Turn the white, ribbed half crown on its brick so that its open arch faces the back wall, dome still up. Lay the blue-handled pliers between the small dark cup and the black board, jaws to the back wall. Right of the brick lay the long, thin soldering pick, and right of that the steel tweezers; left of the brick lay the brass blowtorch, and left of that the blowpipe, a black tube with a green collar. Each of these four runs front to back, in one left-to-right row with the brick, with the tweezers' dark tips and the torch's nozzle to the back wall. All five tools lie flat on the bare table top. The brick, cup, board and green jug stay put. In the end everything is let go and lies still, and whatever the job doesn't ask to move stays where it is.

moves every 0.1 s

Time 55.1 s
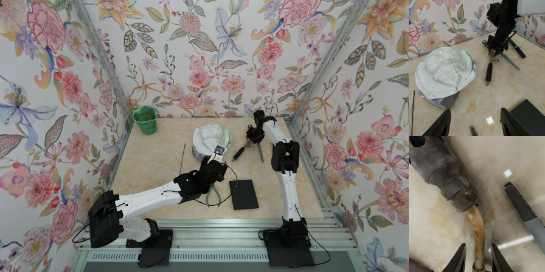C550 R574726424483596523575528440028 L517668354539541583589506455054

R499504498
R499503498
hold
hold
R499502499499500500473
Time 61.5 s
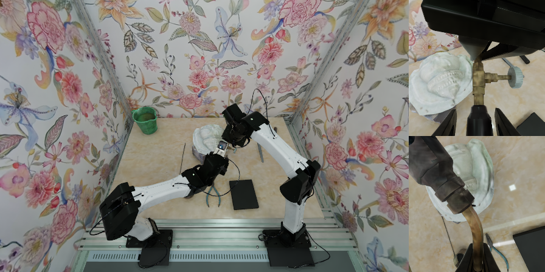C550 R530667379486590542588531464010 L521672363540538584589506455041

L500503499
L500503499
L500503499
L500503499
L500503499
L499503499
L499502499
L499502499
L499502499
L499502499
L499502500
L499502500
L499502500
L499502500
L499502500
L499502500
L499502500
L499502500
L499502500499500501460
L499502500499500501460
L498502501500499501476
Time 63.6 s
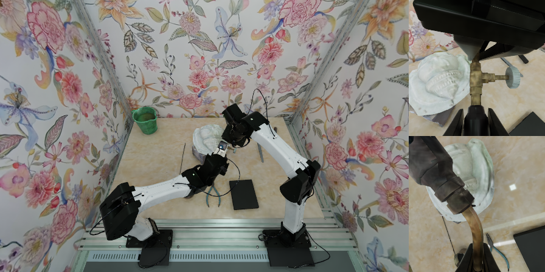C550 R530667379486590542588531464010 L522672363540538583589505454025

L498502500500499501476
R501500500500500500538 L498502501500499501476
R501500500500500500538 L498502501
R502492497501500499527 L499498501
R505486495 L503478504505499493490
R506476490500501497500 L510464503507501487490
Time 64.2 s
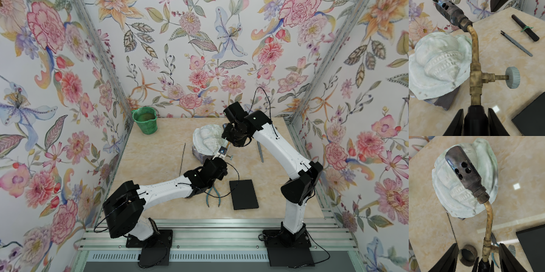C550 R529662377481588543587535465046 L519683361535550579588513454025

R508469485499501496500 L513465500506502486490
R508483487498501495500 L503471487501505489490
R508507492495502493500 L493477474497508491490
R512542501492501479500 L465476466496507492490
R515554509494500470500 L442479464495504494490
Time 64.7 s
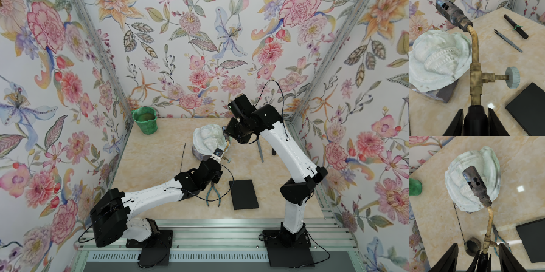C550 R531651373481587546587537468046 L513679354541552575585508448026

R489543490508492467500 L429484473496502496490
R464529469521484466500 L425488483498500497490
R442520448533477474490 L431488506504498497490
R435503446544476486490 L438488524508498498490
R443511456546480497494 L451487551510497499490
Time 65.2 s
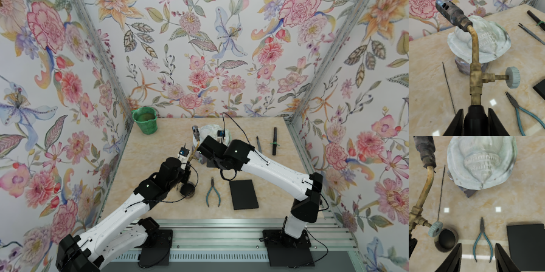C550 R512666349489579561599511505037 L478677355532554578591505459026

R443523467545484503500 L462485569512497500490
R451547484537486502500 L474488581514500499490
R457559496531486500500 L480486587517502498490
R477548519522494498500 L481485587520503496490
R493534537516502497500 L480487587521502495490
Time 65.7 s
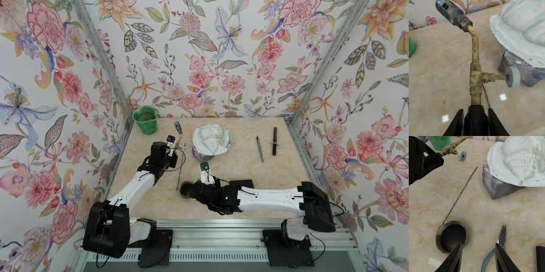C550 R498687339472556577595504532037 L458693381518562577595508471026

R498516535511505497500 L478500578520501495490
R504510526508506497500 L477513569517500495490
R505510513506504495500 L480527551512500495490
R506513508504504494500 L482536538508499495490
R507515508504504494500 L489528526507500495490
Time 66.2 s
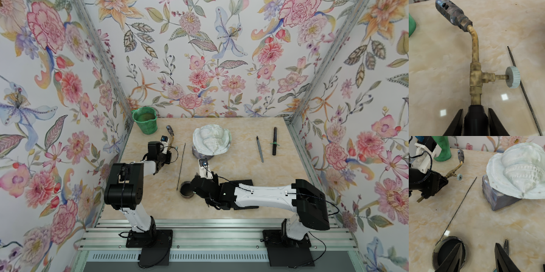C550 R496686345471551581595505530037 L444718395513566574598504480026

R508516508503504493500 L495521519508501495490
R507515506503504494500 L501508514509502496490
R506511503502503495500 L504503510509502496490
R504505502501502498500 L505504505506502496490
R502500501 L505505503504502496490
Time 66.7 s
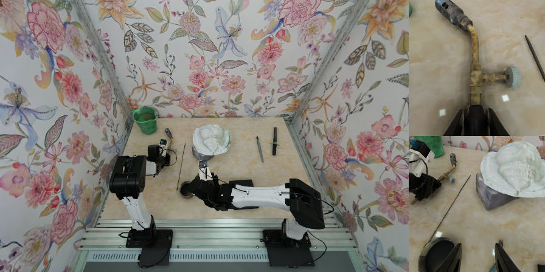C550 R498690347477551583596499528037 L442725397512565575598504482026

L505504502503502496490
L506502501502502496490
L506502500502502496490
L506502500502502496490
L506502500502502496490
L506502500502502496490
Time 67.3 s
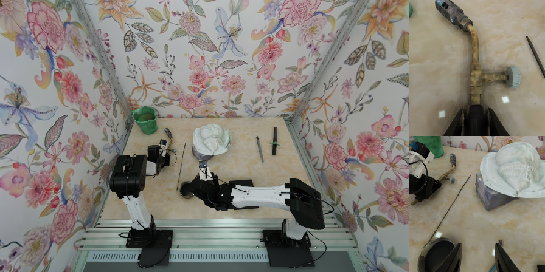C550 R498690347477550583596499527037 L442726398512564576598503482026

L506501500501502496490
L506500500501502497490
L505500500
L504500500
L503500500
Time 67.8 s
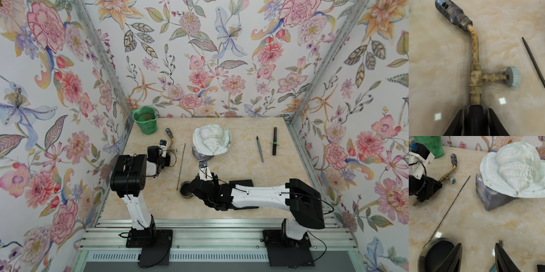C550 R498690347477550583596499527037 L443726398515563576598500481026

hold
hold
hold
L500498500500500500524
L499497500500500500524
L499498483490500500522
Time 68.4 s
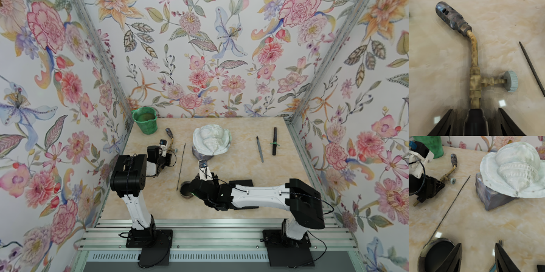C550 R498690347477550583596499527037 L443725398516561578598500480048

L498503464478499499500
L501482459471497498500
L503462462468495498500
L511460467462493499487
L517471464455492500487
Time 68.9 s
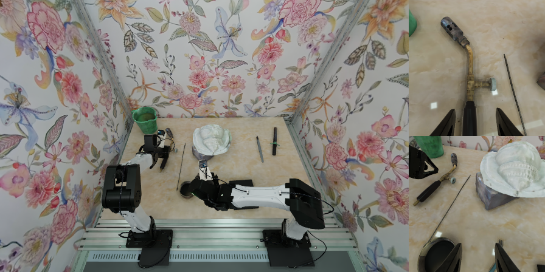C550 R498690347477551583596499527037 L445708397517570569598494482044

L525497453443491504493
L526515443435489508500
L533535450436490514500
L540541458440492519500
L529546457452495519500
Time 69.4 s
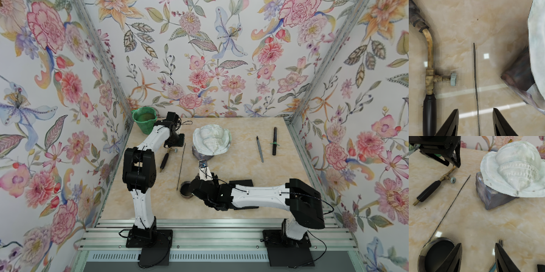C550 R498690347477551583596499528037 L467705400513596526599489489037

L509548451463497517500
L486533449473496514500
L476517464481495512500
L479509472486497510500
L481508474487498509500
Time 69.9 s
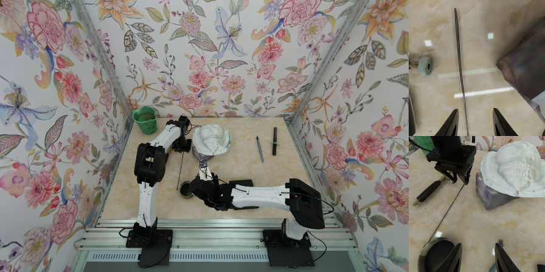C550 R498690347477551583596499527037 L471713393507599510599494491037

L482508475488498509500
L482508476488498508500
L484507477489498507500
L488506479490499506500
L492504483492500504500
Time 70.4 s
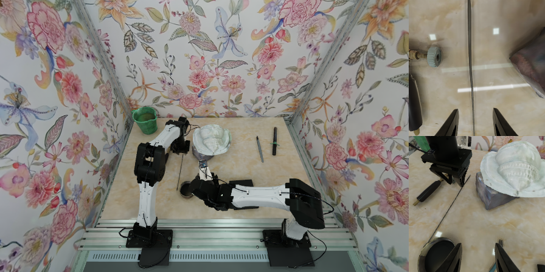C550 R498690347477551583596499527037 L468714391502600505600499493037

L496503486493500502500
L499502490496500501500
L500501495
hold
L501498500
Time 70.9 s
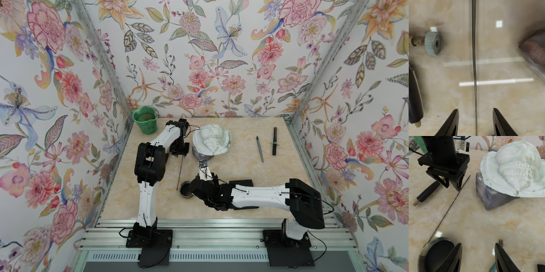C550 R498690347477551583596499527037 L466716387499600499600501493037

L502498501
L502498501
L502498501
L501498501
L501498501
L501498502
L501498502
L501498502
L501498502
L501498501
L501498501
L501498501
L500498500
hold
L501508505502500499500
L502517509504500499500
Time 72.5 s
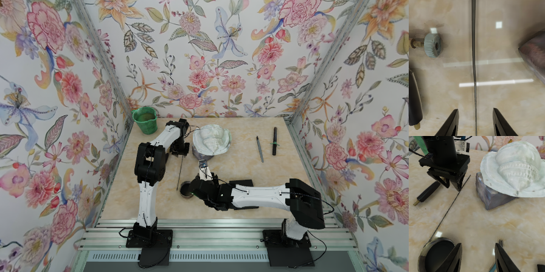C550 R498690347477551583596499527037 L467717388499600500600501493037

L501527506503500499500
L500532502501500499500
L499529499499500500500
L499524498498500500500
L499521499498500500484
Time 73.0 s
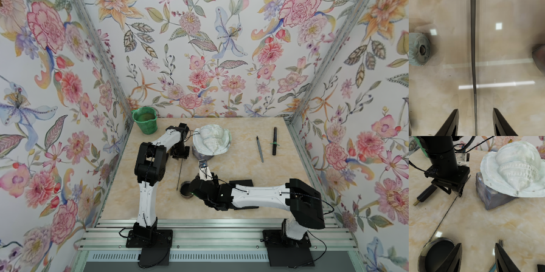C550 R498690347477551583596499527037 L466724387500600501600500493033

L499521499497500500484
L499519499497500500491
L499517498497500500500
L499515498497500501500
L498514497497500501500
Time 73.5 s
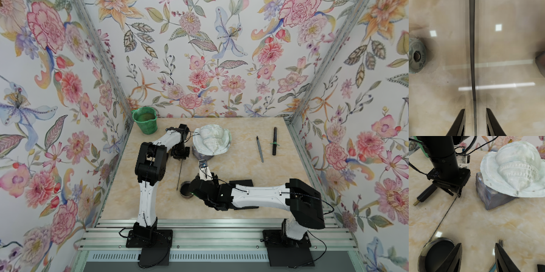C550 R498690347477551583596499527037 L467725388500600502600500493021

L499513497497500501500
L499513497497500501500
L499511497497500501500
L499508497
L499503499
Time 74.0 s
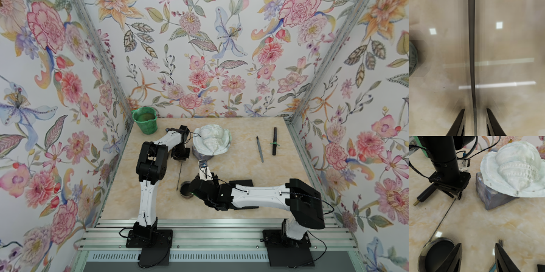C550 R498690347477551583596499527037 L466728388499600500600501493021

hold
hold
L499502499499500500479
L499502499499500500479
L499502499499500500493
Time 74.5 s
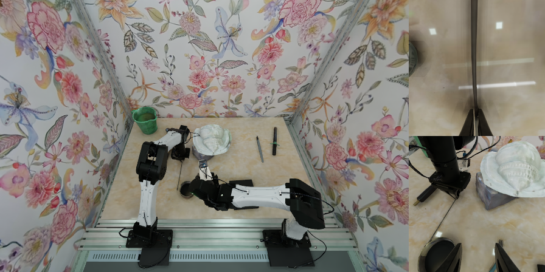C550 R498690347477551583596499527037 L467728388499600500600501493003

L499501499
L499500499
L499499499
L494482488493500502498
L490466477487500504498
L484438485489497506498
L480416497494493507498
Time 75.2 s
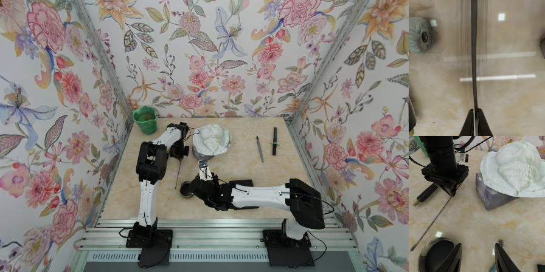C550 R498690347477551583596499527037 L465718386497600494600502495003

L493406506506489506498
L508406505514485505498
L530412503523477502498
L548406509534471498498
L561441495529476498498
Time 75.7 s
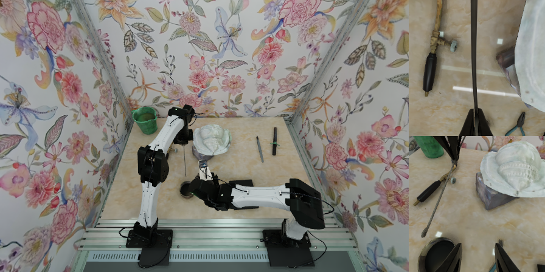C550 R498690347477551583596499527037 L474690391494599514599504516003

L563479481520482498498
L543504468509489500498
L525510467504494500498
L509494483506496499498
L500476499510496497498
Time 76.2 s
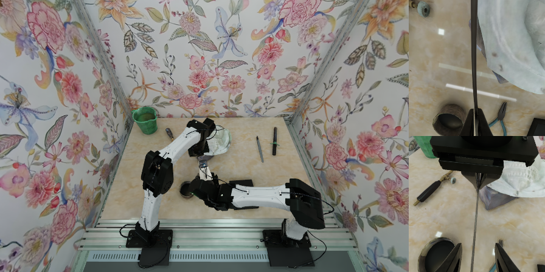C550 R498690347477551583596499527037 L490696377490598515597507522003

L500470508511497496498
L499474506510498497498
L498477505508498498498
L498477504508498499498
L498480503506499499498
